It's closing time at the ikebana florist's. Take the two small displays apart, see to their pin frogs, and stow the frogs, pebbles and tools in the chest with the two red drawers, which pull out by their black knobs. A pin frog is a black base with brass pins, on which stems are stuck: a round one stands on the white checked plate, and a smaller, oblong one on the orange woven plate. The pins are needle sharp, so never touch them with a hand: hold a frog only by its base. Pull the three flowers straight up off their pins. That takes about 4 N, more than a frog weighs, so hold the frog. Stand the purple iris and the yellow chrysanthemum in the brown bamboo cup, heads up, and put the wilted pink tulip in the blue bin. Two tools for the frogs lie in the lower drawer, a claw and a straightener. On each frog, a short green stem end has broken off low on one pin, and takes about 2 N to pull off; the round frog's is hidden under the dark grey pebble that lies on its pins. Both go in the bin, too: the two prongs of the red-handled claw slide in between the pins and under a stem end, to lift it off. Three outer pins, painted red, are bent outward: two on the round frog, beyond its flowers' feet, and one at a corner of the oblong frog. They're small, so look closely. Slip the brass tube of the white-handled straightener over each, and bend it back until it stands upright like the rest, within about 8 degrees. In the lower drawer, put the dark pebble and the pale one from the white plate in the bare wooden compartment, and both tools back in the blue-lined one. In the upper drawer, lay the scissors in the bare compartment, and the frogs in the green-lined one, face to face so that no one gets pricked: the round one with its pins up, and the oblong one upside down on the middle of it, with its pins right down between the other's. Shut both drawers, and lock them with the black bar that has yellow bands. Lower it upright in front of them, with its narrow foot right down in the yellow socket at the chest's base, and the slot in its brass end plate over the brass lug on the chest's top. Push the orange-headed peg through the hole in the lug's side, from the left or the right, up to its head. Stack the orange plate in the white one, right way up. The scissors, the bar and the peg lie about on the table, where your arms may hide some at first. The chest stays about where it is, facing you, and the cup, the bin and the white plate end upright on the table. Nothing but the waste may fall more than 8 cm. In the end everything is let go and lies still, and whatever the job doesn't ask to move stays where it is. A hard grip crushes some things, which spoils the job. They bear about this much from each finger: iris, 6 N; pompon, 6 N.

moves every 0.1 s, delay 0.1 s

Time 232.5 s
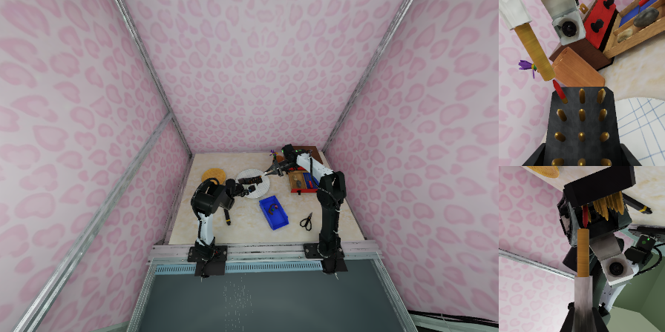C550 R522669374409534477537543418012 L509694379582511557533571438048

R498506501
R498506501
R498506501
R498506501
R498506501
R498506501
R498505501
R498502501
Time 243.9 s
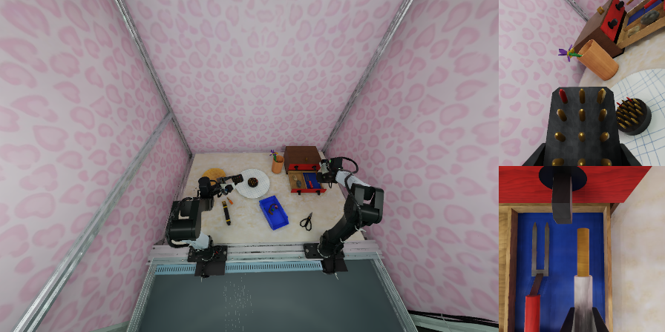C550 R619703388501586550600500498012 L479679371581511557533572439048

R497530493494500500490
R497528491494500500490
R497527490493500500490
R496530488492500500490
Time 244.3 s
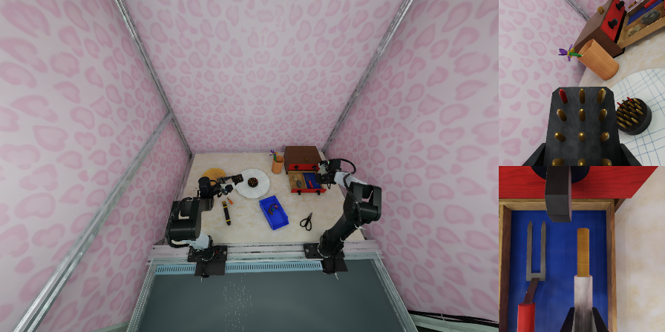C550 R619706388501586550600499499012 L479679371581511558533572439048

R496531487492500500490
R496531486492500500490
R496528487492500500490
R497525488493500500490
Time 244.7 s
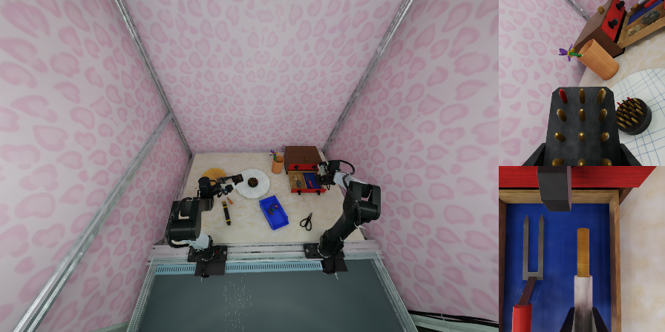C550 R619709388501587549600500499012 L479679371581511558533572439048

R497523489493500500490
R497522489493500500490
R497522489493500500490
R497522489493500500490
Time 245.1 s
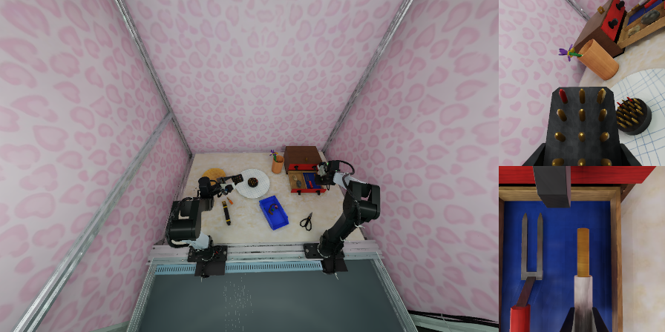C550 R619710388501588548600500499012 L479679371581511558533572439048

R497519489494500500490
R498512492496500500490
R499504497
hold
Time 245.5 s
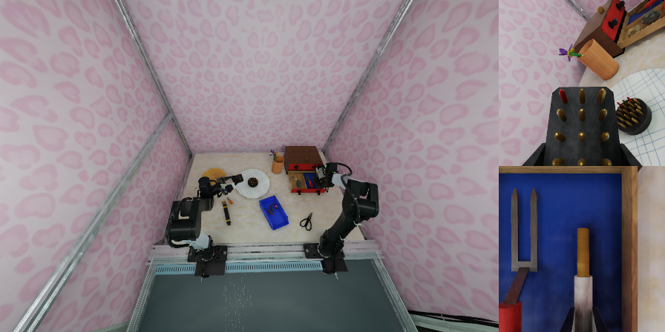C550 R618715385501590544600500499012 L479679371581511558533572439048

hold
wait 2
R500500499500500500515
R500500499500500500515
R500500499500500500513
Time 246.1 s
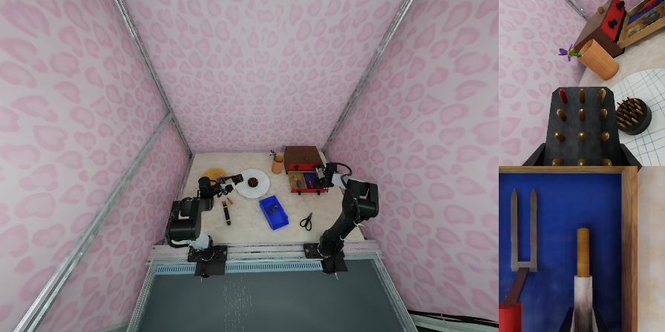C550 R618715385501590544600500499019 L479679371581511558533572439048

hold
R499496494498500501500
R499491489496501501500
R498481489497501501500
R498468492
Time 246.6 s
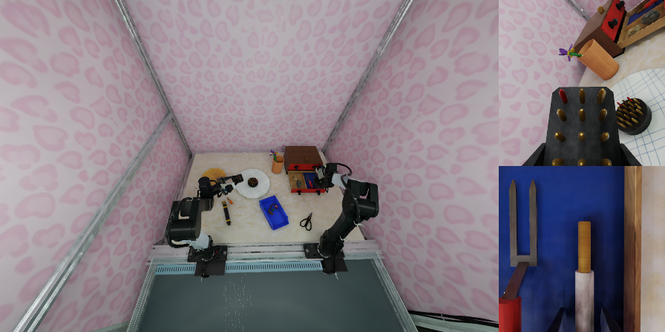C550 R618715383500591541600500499026 L479679371581511558533572439048

R492450494506503500500
R486438494511504499500
R475432491518505498500
R468435487521507499500
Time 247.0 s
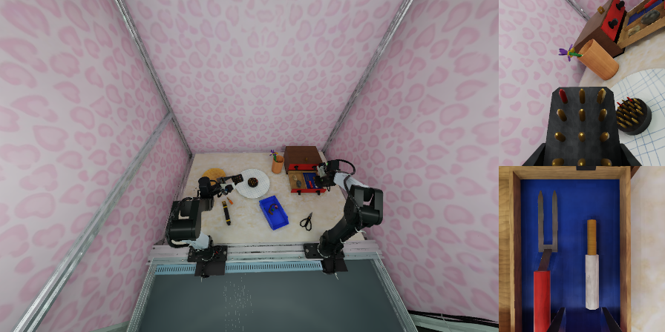C550 R614703382501589546600499498026 L479679371581511558533572439048

R464457481520506500500
R466472484520506501500
R468483486520506501500
R481485495516506501500
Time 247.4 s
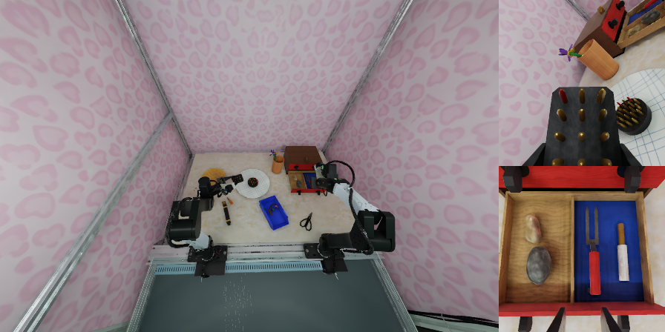C550 R601692373502580560600499498026 L479679371581511558533572439048

R483490500517506501500
R482497501518506501500
R477507495518504502500
R476509496518503502500
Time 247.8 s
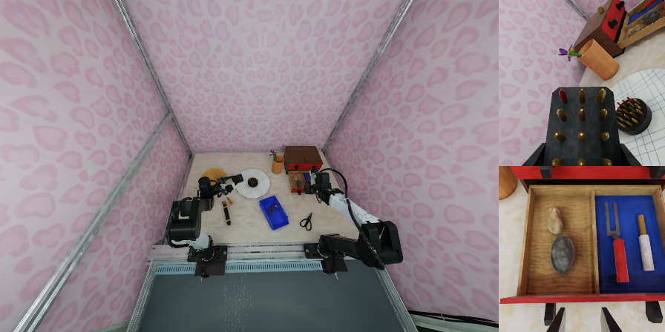C550 R592696368502574567600499498026 L479679371581511558533572439048

R480506501519503503500
R486498507518503503500
R489495512518503504500
R490495517518502504500
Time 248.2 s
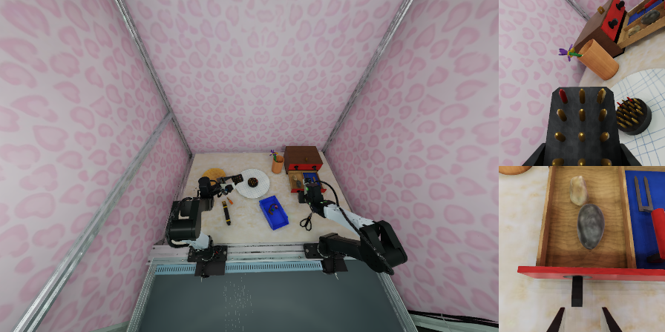C550 R585706363500569572600499501026 L479679371581511558533572439048

R493501521517502503500
R498504524516502502500
R500493530517502502500
R500483535517502502500
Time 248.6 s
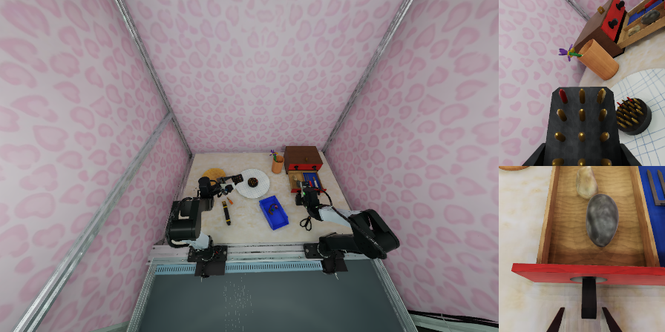C550 R583714364500565576600499502026 L479679371581511558533572439048

R500475544519501502500
R503475551519502502500
R503474559519501502500
R501470565521501502500
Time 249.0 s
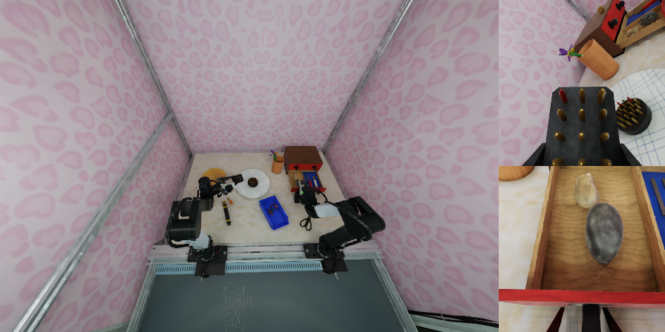C550 R583716372501560580600498501026 L479679371581511558533572439048

R500468567521500502500
R500469566521500502500
R501472562519500502500
R501475556518500502500
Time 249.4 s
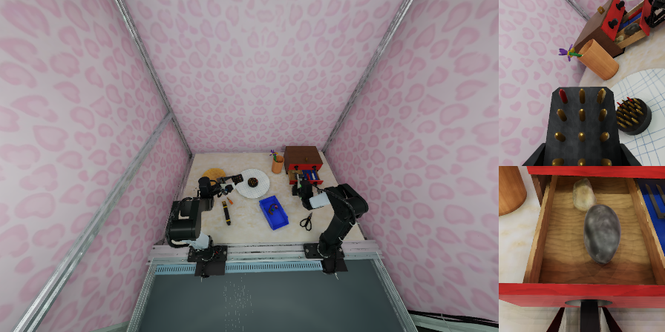C550 R583717387502553585600498500026 L479679371581511558533572439048

R501475543515500502500
R501477536512500502500
R502478533510500502500
R502479530510500502500
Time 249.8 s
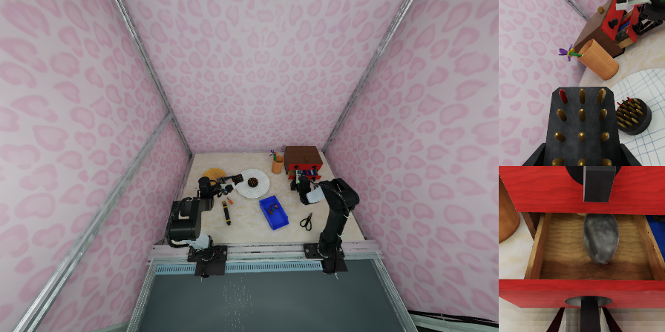C550 R583717397502549587600498499026 L479679371581511558533572439048

R502478529509500502500
R502479527508500502500
R502478527508500502500
R502479525508500502500
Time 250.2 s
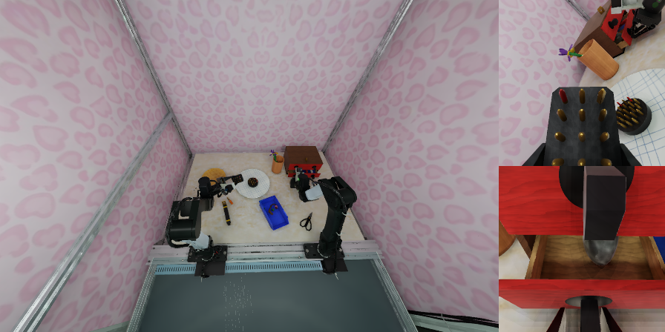C550 R583717402502547588600498499026 L479679371581511558533572439048

R502480522508500501500
R502480522508500501500
R502479522508500501500
R502479522508500502500
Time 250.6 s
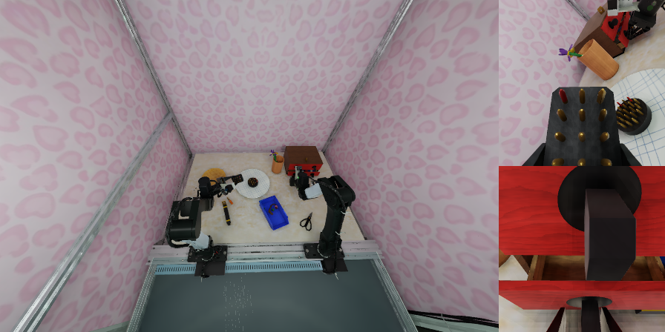C550 R583716405502547588600498499026 L479679371581511558533572439048

R503479519508500502500
R503480517508500502500
R503480515508500501500
R503480515508500501500
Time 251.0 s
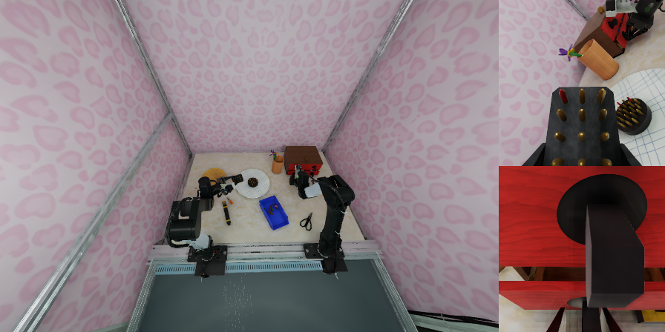C550 R583716406502546589600498499026 L479679371581511558533572439048

R503480515508500501500
R503480515508500502500
R502481514507500502500
R501484510506500501500
R500488506505500501500
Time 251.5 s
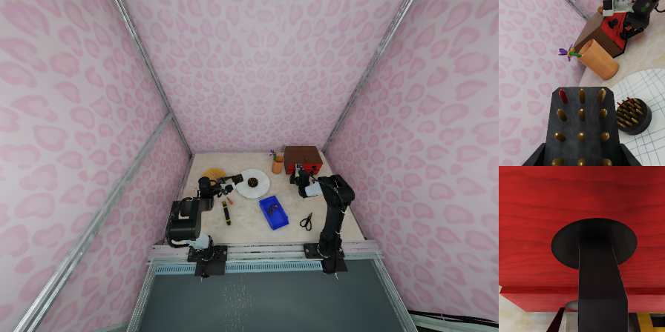C550 R584713409501543590600499499026 L479679371581511558533572439048

R500493502
R500494502
R500494502
R500494502
R500494502
R500494502
R499495496501500500500
R498496491500500500500
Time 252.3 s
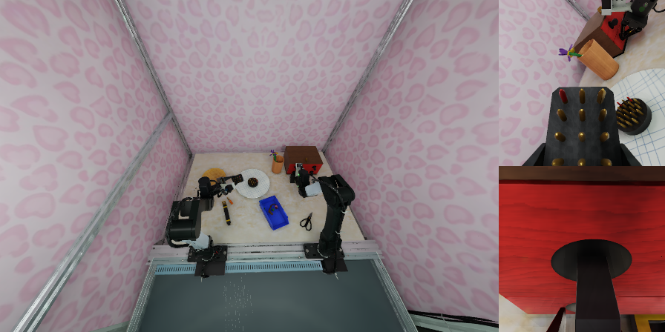C550 R584712410501542591600500499026 L479679371581511558533572439048

R498493487497500500500
R498491483494500499500
R499485485492500499500
R500486487490500499500
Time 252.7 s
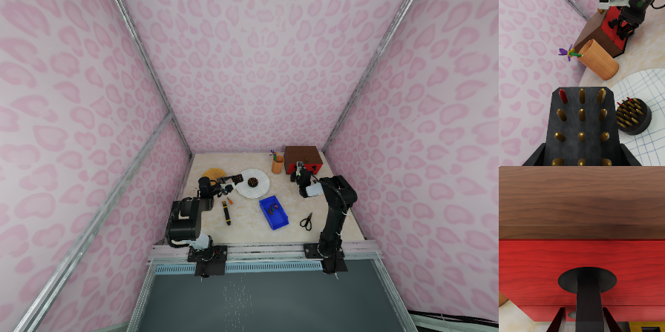C550 R584706410500537593600501499026 L479679371581511558533572439048

R501491491490500499500
R500495495490500499500
R499503495491500499500
R499505495492500499500
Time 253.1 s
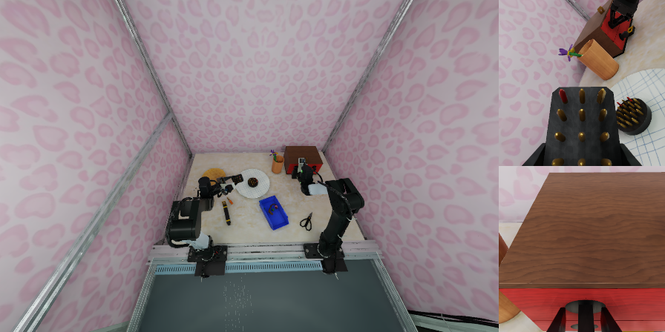C550 R584698410500536593600501499026 L479679371581511558533572439048

R499505495493500499500
R499505495493500499500
R499505495493500499500
R499505495493500499500
